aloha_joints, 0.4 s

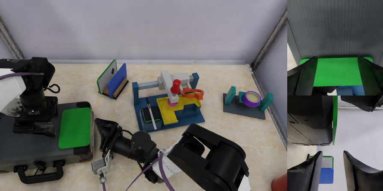R joints 51 133 57 75 -17 -92, 345 145 105, 38 93 0, -1 1 100, 35. L joints -4 102 88 -77 -14 -102, 333 290 136, -1 25 -97, 99 13 2, 70. Camera 8 5 719, 61 -2 -79, -1 -100 2
[-0.077, 1.780, 1.536, -1.343, -0.249, -1.784, 0.80, 0.895, 2.314, 1.001, 1.316, -0.290, -1.608, 0.40]

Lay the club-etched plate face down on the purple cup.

[-0.077, 1.793, 1.500, -1.317, -0.246, -1.793, 0.81, 0.903, 2.355, 1.058, 1.328, -0.292, -1.598, 0.40]
